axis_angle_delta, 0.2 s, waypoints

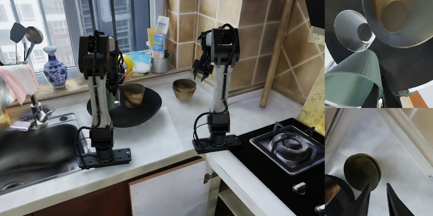R 386 -267 324, 33 12 -94, -41 -87 -26, 33. L 310 178 323, 4 2 -100, -45 -89 -3, 5. Camera -756 150 898, 83 -16 -53, -19 -98 0

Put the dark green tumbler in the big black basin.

right gripper: 3.3
left position: -0.4 0.1 -0.1; rotation: 0.20 0.98 0.00 0.9; gripper: 0.0
